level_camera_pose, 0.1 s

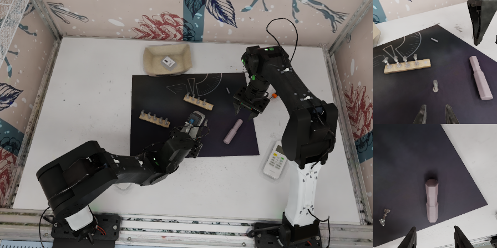R 208 807 402, -14 96 -24, 82 -2 -57, 40. L 52 808 351, 50 43 75, 83 0 -55, 21. Camera 891, 2 91 42, 100 -2 0
R552702350486596476582498443040 L513702338550543575583500445021

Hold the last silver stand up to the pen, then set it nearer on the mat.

R552702352486596477582499443040 L513702338550543575583500445022
